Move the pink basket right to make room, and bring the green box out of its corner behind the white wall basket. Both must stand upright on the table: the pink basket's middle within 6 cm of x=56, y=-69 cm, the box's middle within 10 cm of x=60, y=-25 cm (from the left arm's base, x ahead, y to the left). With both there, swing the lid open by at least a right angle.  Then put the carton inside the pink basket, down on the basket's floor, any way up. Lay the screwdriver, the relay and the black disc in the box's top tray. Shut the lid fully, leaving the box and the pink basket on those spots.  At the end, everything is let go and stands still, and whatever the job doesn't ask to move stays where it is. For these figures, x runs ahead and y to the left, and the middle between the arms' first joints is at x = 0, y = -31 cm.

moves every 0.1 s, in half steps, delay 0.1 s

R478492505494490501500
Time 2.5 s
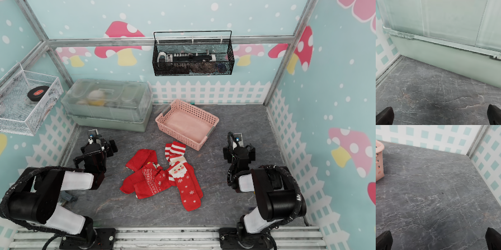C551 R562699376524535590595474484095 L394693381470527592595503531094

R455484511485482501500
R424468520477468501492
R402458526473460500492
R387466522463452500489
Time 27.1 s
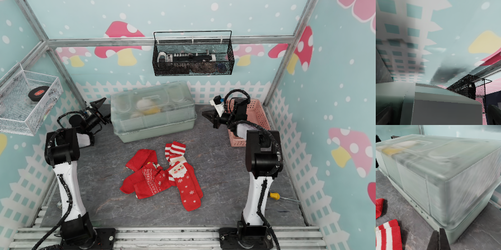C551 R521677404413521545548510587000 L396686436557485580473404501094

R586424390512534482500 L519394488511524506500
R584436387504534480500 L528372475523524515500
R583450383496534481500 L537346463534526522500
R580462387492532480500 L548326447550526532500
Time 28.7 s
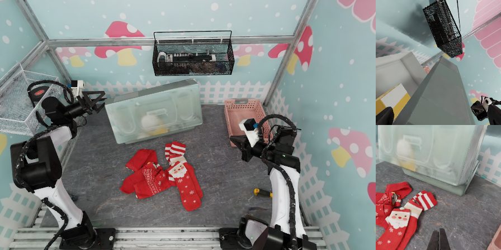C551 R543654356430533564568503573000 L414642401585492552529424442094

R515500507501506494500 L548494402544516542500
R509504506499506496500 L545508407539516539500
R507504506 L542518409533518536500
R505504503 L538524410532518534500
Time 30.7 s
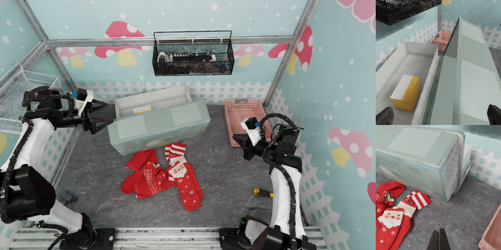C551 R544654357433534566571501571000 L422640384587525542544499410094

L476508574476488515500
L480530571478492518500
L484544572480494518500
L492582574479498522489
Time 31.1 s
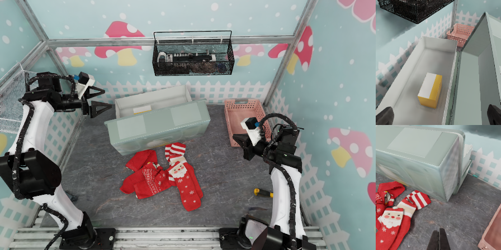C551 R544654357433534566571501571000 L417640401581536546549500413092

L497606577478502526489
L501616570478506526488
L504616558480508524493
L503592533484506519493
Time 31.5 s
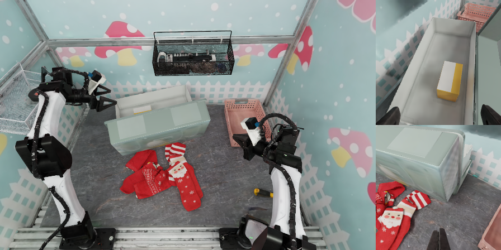C551 R544654357433534566571501571000 L416656414576550542548501412077

L504568517487506513500
L504538501490504506500
L505522495491504502500
L506518489490502500500
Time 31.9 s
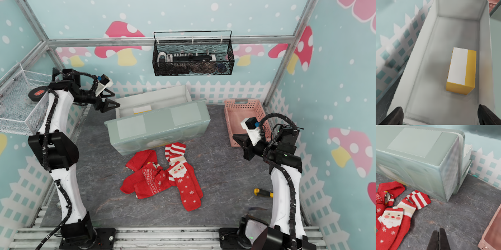C551 R544654357433534566571501571000 L416660417574554541547503412075

L508516490490502498500
L508518490490502498500
L508518490490504498500
L508516492491502496500
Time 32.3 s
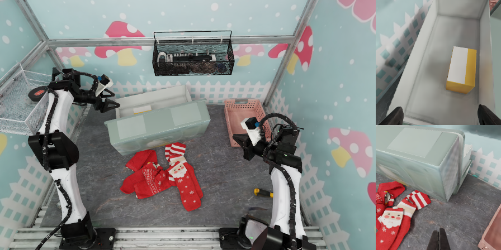C551 R544654357433534566571501571000 L416661416574555540547501412075

L506514493493502496500
L503508497
L502506498
L502504498
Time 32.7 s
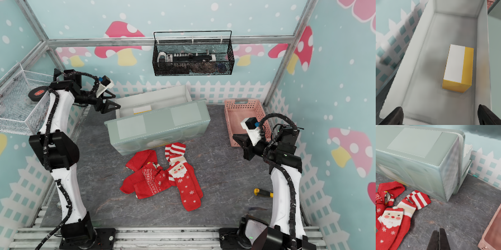C551 R544654357433534566571501571000 L417662415574555538546499411075

L502504500
hold
hold
hold
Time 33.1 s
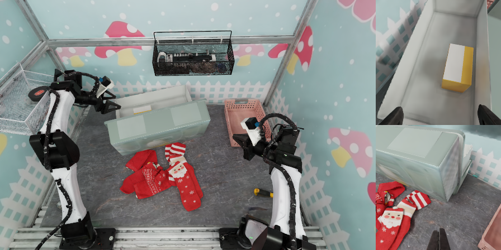C551 R544654357433534566571501571000 L417663415574555538546498411075

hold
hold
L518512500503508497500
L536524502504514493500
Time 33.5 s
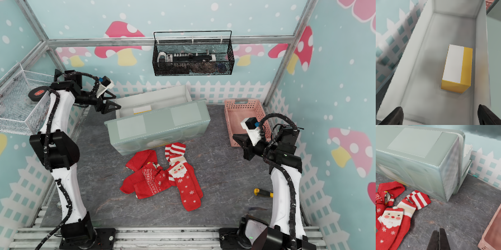C551 R544654357433534566571501571000 L418664415576554536545497411075

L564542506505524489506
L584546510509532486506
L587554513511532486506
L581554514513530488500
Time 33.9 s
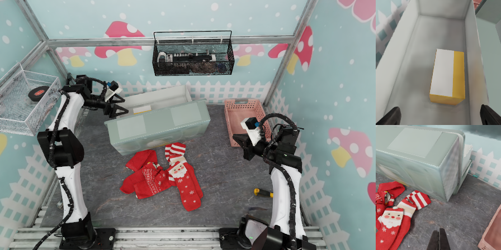C551 R544654357433534566571501571000 L431674415584549524530494405082

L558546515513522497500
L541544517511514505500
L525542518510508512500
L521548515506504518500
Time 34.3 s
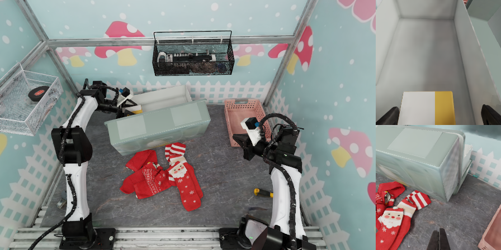C551 R544654357433534566571501571000 L437679417586547519523497403082

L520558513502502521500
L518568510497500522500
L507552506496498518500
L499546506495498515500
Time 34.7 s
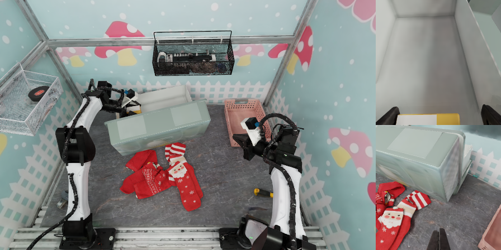C551 R544654357433534566571501571000 L441682418585550519521500402082

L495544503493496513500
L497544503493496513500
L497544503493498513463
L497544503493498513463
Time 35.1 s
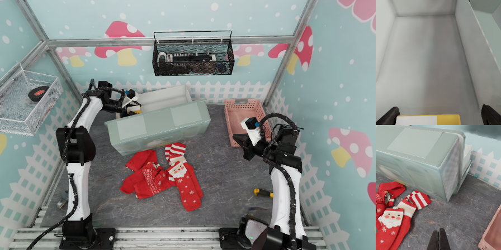C551 R544654357433534566571501571000 L441682419585550519521502402060

L493544503493496513480
L490548498489496512492
L490548498489496512493
L492546498489496512493
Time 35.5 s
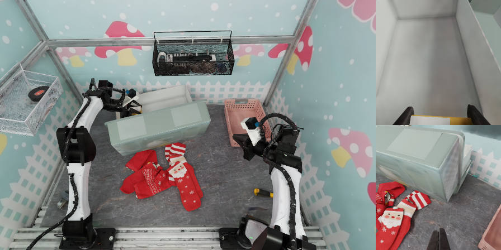C551 R544654357433534566571501571000 L442681419585550519521503402053

L492546498489496512490
L492546498489496512490
L497526497490496506490
L503506497491496502490
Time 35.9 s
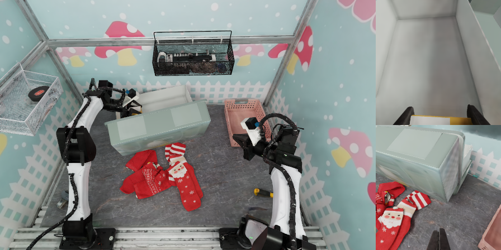C551 R544654357433534566571501571000 L442681419585550519521503402053

L509484496492496498490
L515464495495498495490
L520444494498498491504
L524422493501500486500
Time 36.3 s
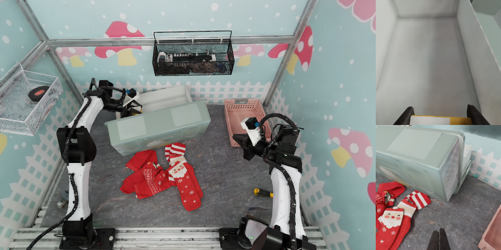C551 R544654357433534566571501571000 L443682419584550519522500402053

L524402495504500480490
L521382496509500477490
L521372498514500474490
L521370496514502474504
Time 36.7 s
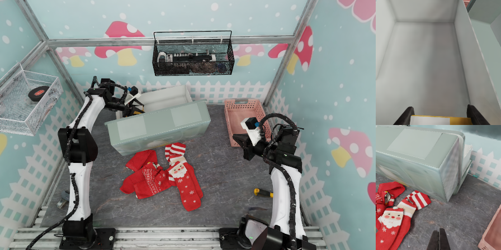C551 R544654357433534566571501571000 L445677418586548518524494403053

L517380496515502477500
L515386495519504480490
L510408492516504483490
L508410492518504485490
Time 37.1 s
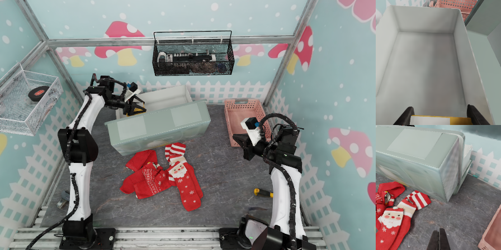C551 R544654357433534566571501571000 L447674419587545519525493403053

L508412493519504486504
L508412493519506486500
L506416491519504488490
L504424491517504489490
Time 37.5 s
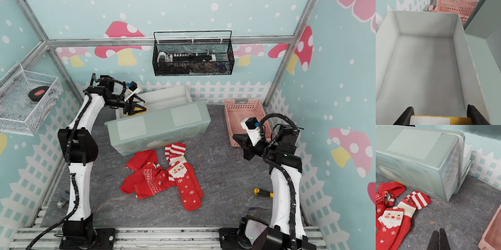C551 R544654357433534566571501571000 L448668419589541520523496403053

L502442492514502493490
L498474498507502497490
L497508503
L497524505493498503490
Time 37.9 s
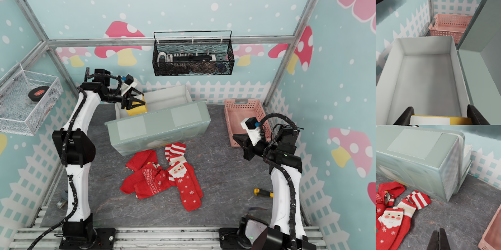C551 R544654357433534566571501571000 L448659418591536521522502402053

L497532505491498502490
L497532505491498502504
L497532505491500502490
L499530504493500503493
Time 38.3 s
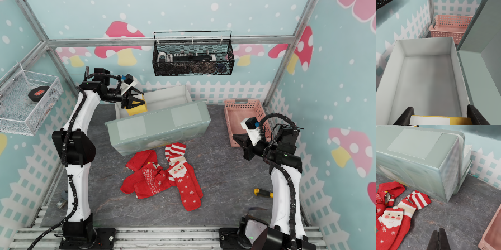C551 R544654357433534566571501571000 L448661418591537520522500402053

L500520502495500503493
L500502500502500502493
L498492500
L498492502
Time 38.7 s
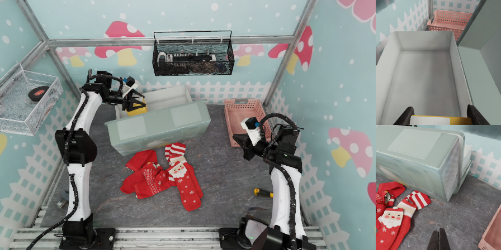C551 R544654357433534566571501571000 L448664418591538519522498402053

L498492502
L480470500504492499490
L462448498505486495490
L434414494506476489490
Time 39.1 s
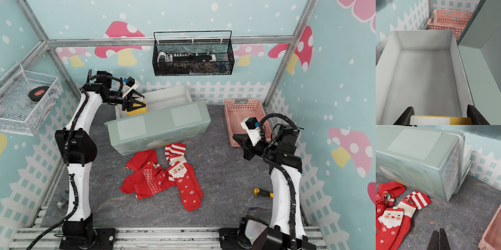C551 R544654357433534566571501571000 L447665418590538520523496403053

L409372494511468486504
L412342473516470483500
L428330447517478479490
R482492490502490502514 L481346402514496474490
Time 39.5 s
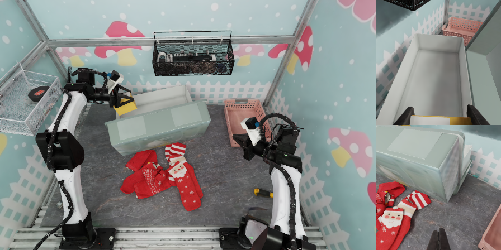C551 R544654357433534566570501571001 L431645413587532538540498408053

R463484480501480504510 L520360369510514472504
R427466458503462507528 L550378345510524472500
R396450440506446510520 L561386335513530470490
R370440422505432513537 L571412327510532472490
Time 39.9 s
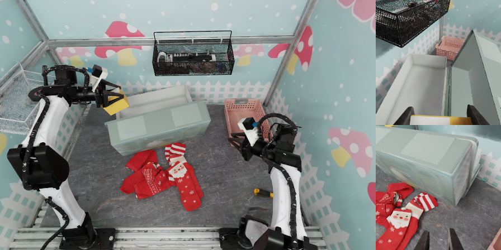C551 R533649352421531553556501583036 L437629390593520532533497406053

R362440412504426517526 L573426328512534472504
R368442412502428517534 L575454346511532476500
R380448421500434516521 L573474362509528477490
R402458435497446514524 L575496383510524482490
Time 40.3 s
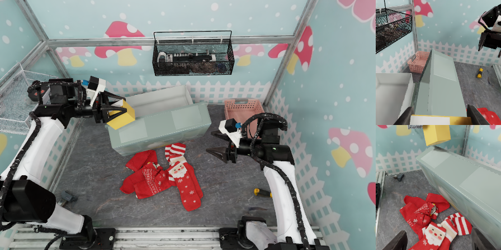C551 R512639339405523519520499598078 L449625365598509518518495402053

R419466450497454512514 L576508394510522484504
R444474467496468509513 L589520395512520484500
R459478481498478508506 L595532394514516485500
R477486491497488505500 L590532407513512487490
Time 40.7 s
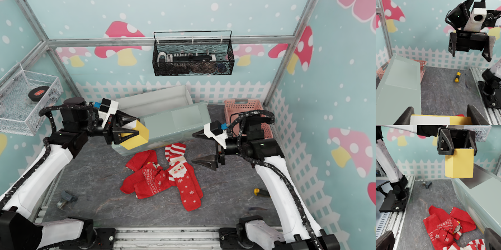C551 R503635333402519502502500600093 L465634344600503502502494400053

R486490497497494503500 L578522425513506487490
R493494503 L555506455513498487504
R493496503 L537502469513494488500
R493496503 L517488489511492488490
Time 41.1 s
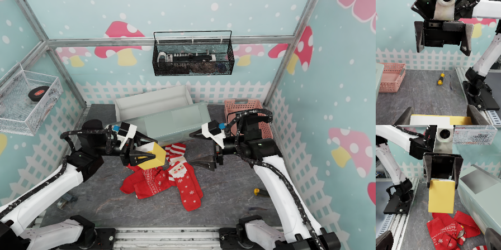C551 R502635332402518501501500600093 L475640335600501496496496400053

R493498503 L506482501510492490490
R495498503 L499480504508492492504
L500484502508494493500
L498488500505496495500
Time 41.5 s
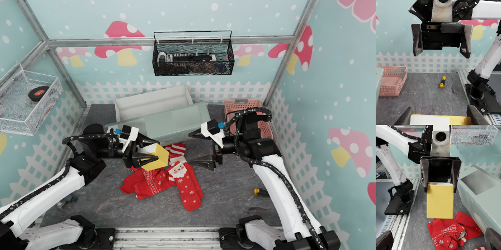C551 R502635333402517500500501600093 L476639335600499498498498400053

L498490498505496497490
L498490498
L498494498502498498504
L500498500
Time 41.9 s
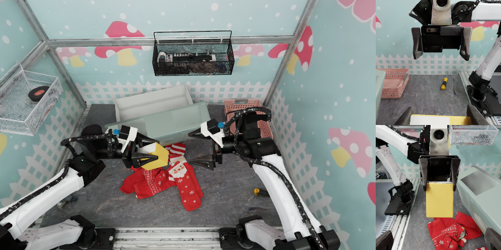C551 R502634333402517500500501600093 L476637334600497499499500400053

hold
L500502502500500500490
hold
R492512500502500502500 L500502500500500500504
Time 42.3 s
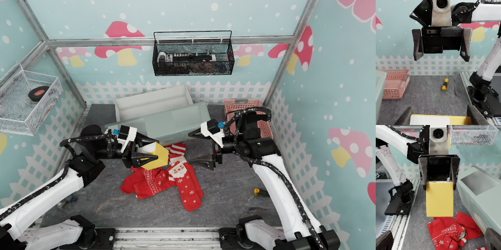C551 R501634333401517500500501600093 L476637335600497500500501400053

R481524502501500504500
R472540504501500506500
R468544507500502508500 L500502500498500500490
R466540513504506509500
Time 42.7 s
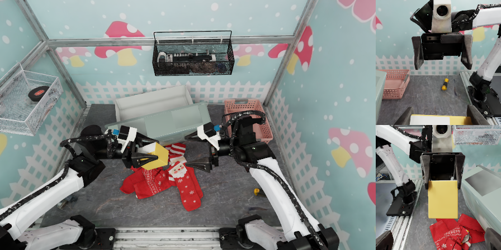C551 R497640332401514496496504600093 L476637335600497500500500400053

R466538517506508511500 L500500500500500500504
R459534520508510512500
R454530523510512512500
R448518523508512510500 L500498500500500500490
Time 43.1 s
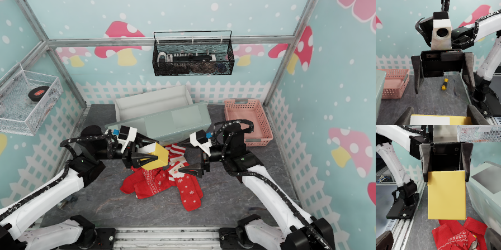C551 R491648331401510493494504600093 L475637334600497500500500400053

R447510525507514506500 L500498500
R450502524507516504500 L500498500500500500504
R454504523505516503500 L500498500
R456504523503516503500 L500498500
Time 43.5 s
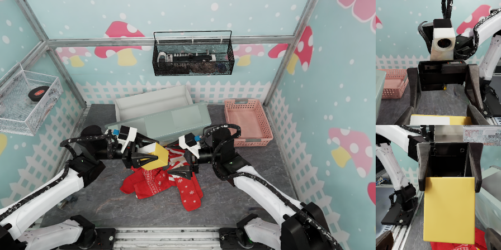C551 R482649331401508492493502600093 L475637334600497500500500400053

R458506526504516501500 L500498500500500500490
R461504520504516501500
R461498518504514501500 L500498500500500500504
R475492519505514503500
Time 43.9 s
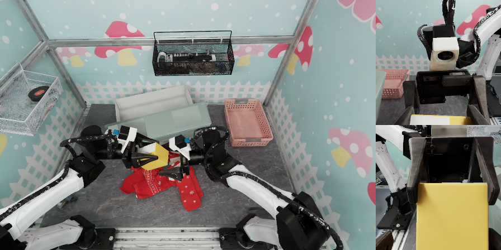C551 R475651330401509493493503600093 L475637334600497500500500400053

R487490524505514503500
R499490524505514503460 L500498500500500500490
R500492520503512503460 L500498500
R500494518504512501470 L500500502500500500504
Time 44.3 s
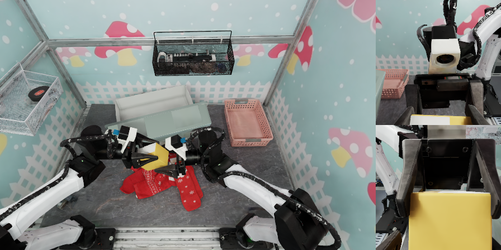C551 R473651332400508497498503600055 L476637333600497498498499400053

R498492508503506503490 L500498508
R498492508503506503491 L501498506
R499492506503504503492 L501498506502498500490
R499494504503504503492 L501500506
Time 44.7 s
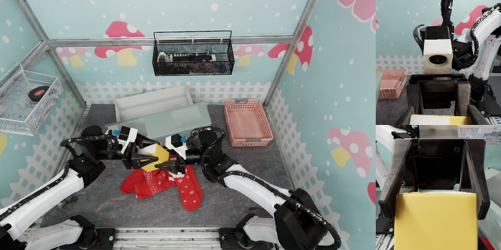C551 R473650333400508498498502600054 L476637333600497498498499400053

R499494504 L501500506502498500504
R500496502 L501502504
L501504504
L502506502500500500490
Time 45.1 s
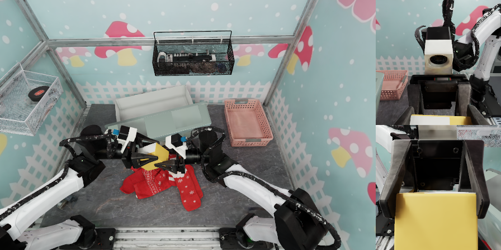C551 R473650333400507499499501600053 L476636334600497498498500400053

L502506502
L502506502500500500504
L502506502
L500506500
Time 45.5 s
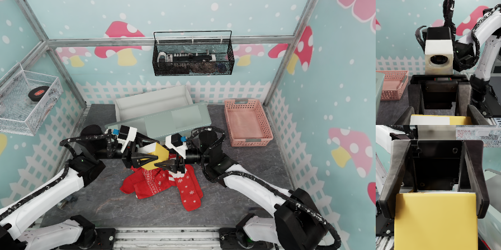C551 R473650333400507500500501600053 L476636334600497498498500400053

L500506500500500502490
L500506500
L500506500498500502504
L500504500
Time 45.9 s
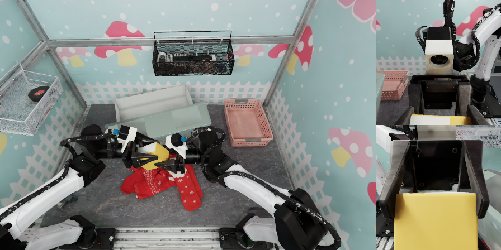C551 R473650333400507500500501600053 L476636334600497498498501400053

L500506500
L500506500498500502490
L500504500498500502528
L500504500498498502529
L500504498498500502519
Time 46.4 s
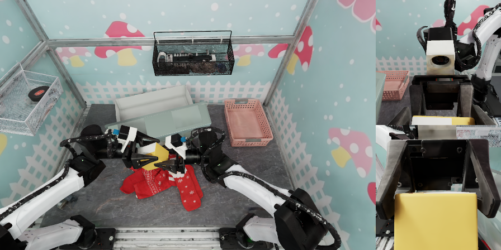C551 R472650332400507499500502600053 L476637335600497500500501400080

R505498503 L499502496
R505498503 L499500494
R503498503 L499500494
R503498505 L469492493
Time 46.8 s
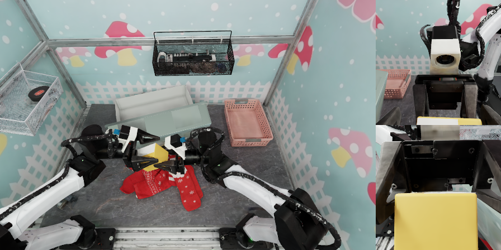C551 R472650333400507500500502600053 L476637335600498500500500400080

R503498503 L438482495
R536502502 L403470505498490502500
R567512500 L386458506497480503500
R606520501497502493490 L386454514494468507500
